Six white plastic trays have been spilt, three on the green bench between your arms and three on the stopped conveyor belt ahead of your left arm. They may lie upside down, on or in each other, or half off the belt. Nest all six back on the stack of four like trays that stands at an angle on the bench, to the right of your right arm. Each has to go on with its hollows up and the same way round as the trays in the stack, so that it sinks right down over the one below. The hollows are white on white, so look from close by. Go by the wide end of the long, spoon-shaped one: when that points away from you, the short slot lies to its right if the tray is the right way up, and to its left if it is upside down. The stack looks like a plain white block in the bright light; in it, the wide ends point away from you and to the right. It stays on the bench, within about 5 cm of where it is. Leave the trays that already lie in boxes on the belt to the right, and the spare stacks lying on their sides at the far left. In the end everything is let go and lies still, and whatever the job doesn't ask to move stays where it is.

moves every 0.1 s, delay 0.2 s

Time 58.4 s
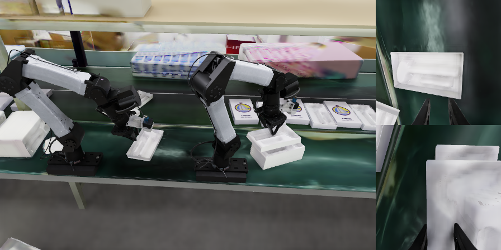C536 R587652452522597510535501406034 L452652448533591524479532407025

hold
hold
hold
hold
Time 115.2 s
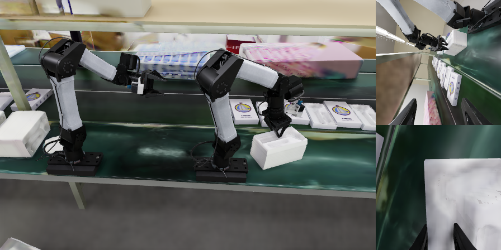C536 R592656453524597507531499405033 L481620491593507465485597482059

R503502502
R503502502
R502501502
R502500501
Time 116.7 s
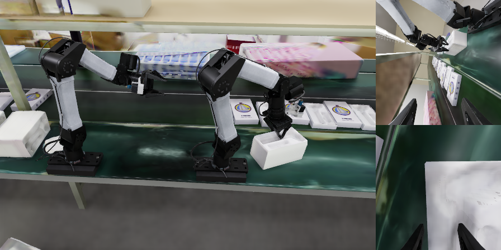C536 R593657453524597507531499405046 L481620491593507465485597482059

R495454499501500500513
R490469497500500501507
R489483496
R491493496
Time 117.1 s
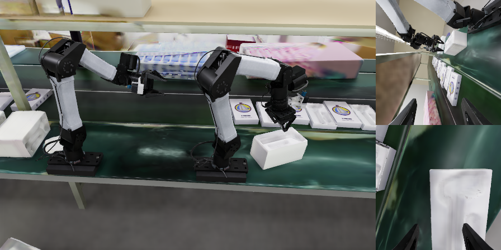C536 R594645454526596508531500405059 L481620491593507465485597482059

R494494498
R497493500
R498493500
R500492500
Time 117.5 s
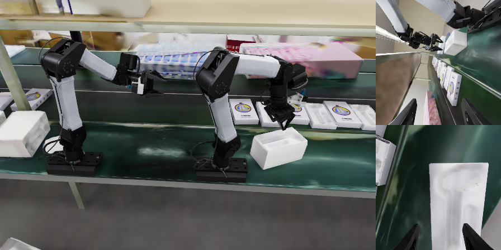C536 R592645452523597507531499405059 L481620491593507465485597482059

R501493501
R501496501
hold
hold
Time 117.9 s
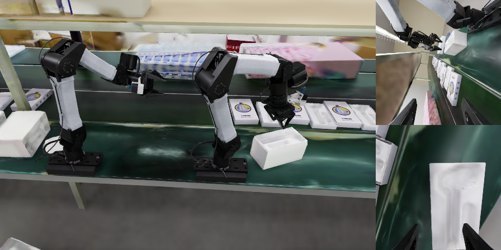C536 R592643452524597507531499405059 L481620491593507465485597482059

hold
hold
hold
hold
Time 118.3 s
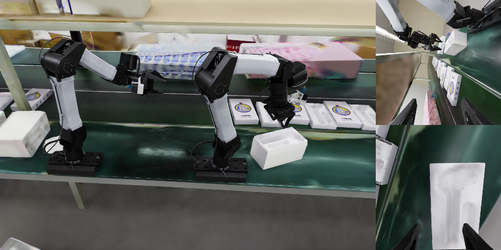C536 R592643452524597507531499405059 L481620491593507465485597482059

hold
hold
hold
hold
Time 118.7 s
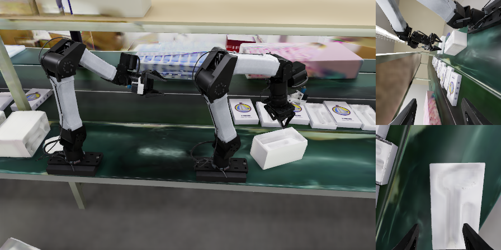C536 R592643452524597507531499405059 L481620491593507465485597482059

hold
hold
hold
hold
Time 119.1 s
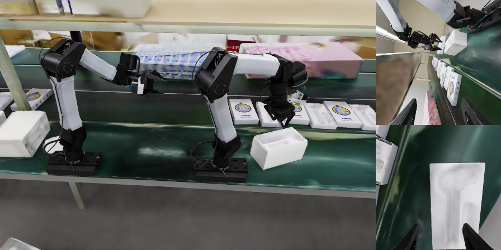C536 R592643452524597507531499405059 L481620491593507465485597482059

done
